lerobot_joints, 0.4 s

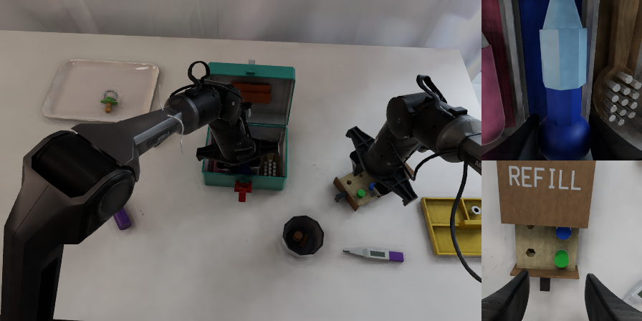R joints 6 103 -66 0 56 71, 324 -227 82, 2 -2 -100, -85 -52 -1, 45. L joints -35 126 -94 -18 57 -22, 360 14 37, -6 -24 -97, -2 -97 24, 37. Camera 6 10 693, 50 2 -87, 5 -100 1
{"right_j1.pos": 5.6, "right_j2.pos": 102.7, "right_j3.pos": -66.4, "right_j4.pos": 0.2, "right_j5.pos": 55.9, "right_j6.pos": 70.5, "right_grip.pos": 45, "left_j1.pos": -35.2, "left_j2.pos": 126.3, "left_j3.pos": -94.4, "left_j4.pos": -17.6, "left_j5.pos": 56.9, "left_j6.pos": -22.5, "left_grip.pos": 37}

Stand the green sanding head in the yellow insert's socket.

{"right_j1.pos": 5.6, "right_j2.pos": 102.7, "right_j3.pos": -66.4, "right_j4.pos": 0.2, "right_j5.pos": 55.9, "right_j6.pos": 70.5, "right_grip.pos": 45, "left_j1.pos": -35.2, "left_j2.pos": 126.2, "left_j3.pos": -93.6, "left_j4.pos": -17.6, "left_j5.pos": 55.9, "left_j6.pos": -21.8, "left_grip.pos": 0}
